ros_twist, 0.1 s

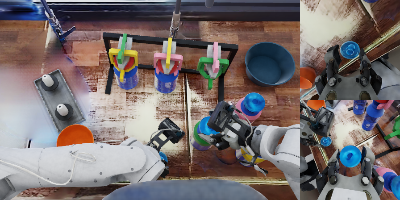R 406 -138 130, 42 71 -57, 86 -51 0, 64. L 322 -2 41, 21 -20 -96, -68 -73 0, 57. Camera 166 20 893, 38 0 -92, 0 -100 0

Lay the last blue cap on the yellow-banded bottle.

right_twist: {linear: {x: 0.000, y: 0.000, z: 0.000}, angular: {x: 0.00, y: 0.00, z: 0.00}}
right_gripper: {position: 0.054}
left_twist: {linear: {x: 0.000, y: 0.000, z: 0.014}, angular: {x: 0.02, y: -0.02, z: -0.01}}
left_gripper: {position: 0.053}
